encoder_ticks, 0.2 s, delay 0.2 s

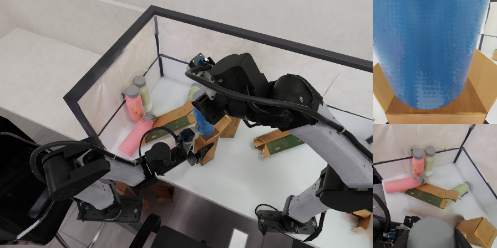R joints 65 92 122 -71 19 5, 213 18 399, 60 51 -62, 73 -67 15, 43. L joints -57 85 17 66 -6 0, 224 -5 167, 63 -78 -2, -78 -63 0, 62. Camera -156 34 845, 54 3 -84, 7 -100 0
2783,3096,3435,1239,2268,2105,43,1394,3015,2239,2803,1984,2046,62

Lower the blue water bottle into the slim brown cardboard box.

2797,3087,3427,1241,2291,2106,33,1392,3015,2239,2802,1982,2047,59
